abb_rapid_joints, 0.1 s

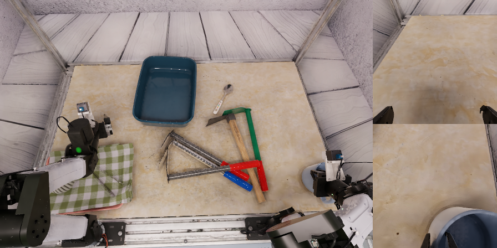R joints -71 60 31 -44 -38 -67, 162 -452 82, 67 -2 -75, 2 -100 4, 15. L joints 0 89 27 36 -13 0, 397 347 84, 87 23 -44, 20 -97 -11, 93. Camera 0 5 796, 46 -2 -89, -3 -100 1
T_ROB_R: MoveAbsJ [-70.5,59.6,31.1,-44.2,-37.9,-67.1], vmax, fine, tool0;
T_ROB_R: g_MoveTo 14.9;
T_ROB_L: MoveAbsJ [0.5,89.3,27.2,35.5,-13.1,0.5], vmax, fine, tool0;
T_ROB_L: g_MoveTo 93.2;

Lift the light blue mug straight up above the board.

T_ROB_R: MoveAbsJ [-70.4,58.3,37.6,-52.4,-37.6,-67.1], vmax, fine, tool0;
T_ROB_R: g_MoveTo 0.0;
T_ROB_L: MoveAbsJ [0.1,82.0,30.4,23.8,-8.5,3.3], vmax, fine, tool0;
T_ROB_L: g_MoveTo 84.3;
